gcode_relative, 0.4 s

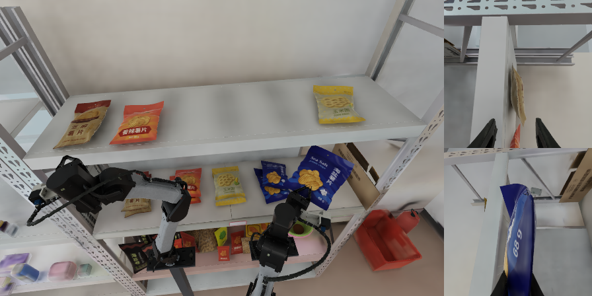R 22 -304 418, 68 -73 9, 10 -3 -99, 20. L 86 441 571, 82 57 -4, 2 4 100, 45. Camera -421 8 1068, 72 -4 -69, -9 -100 -3

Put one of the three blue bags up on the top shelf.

T1 G91 G1 X-44.6 Y7.6 Z18.1 A-1.1 B-1.8 C-2.1 S18.5
T2 G91 G1 X0.0 Y0.0 Z0.0 A0.0 B0.0 C0.0 S45.0
